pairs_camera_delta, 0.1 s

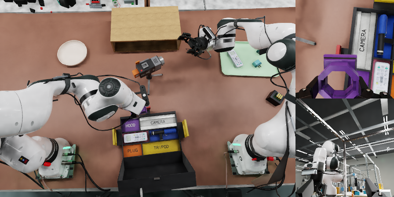R 185 -283 922, -77 20 -60, -45 -84 30, 90. L -59 45 905, 19 24 95, 23 93 -28, 69. Camera 1048, 0 -33 -94

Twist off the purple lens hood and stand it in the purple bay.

R: position x=+0 y=+0 z=+0 rotation rx=+0.0 ry=+0.1 rz=+0.1 grip=-1 | L: position x=-12 y=+34 z=+13 rotation rx=-0.6 ry=-2.3 rz=+4.5 grip=-41
